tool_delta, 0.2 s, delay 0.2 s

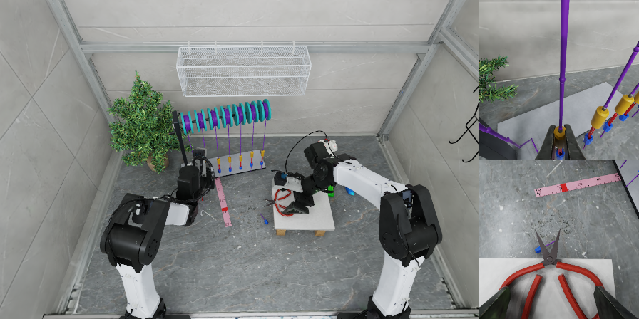R 151 793 477, -62 79 0, 1 1 100, 83. L -116 767 608, 20 26 95, 98 0 -20, 11. Camera 895, 0 77 64, 100 0 0

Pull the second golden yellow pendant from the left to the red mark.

R500500500500500500501 L490512487498500501497
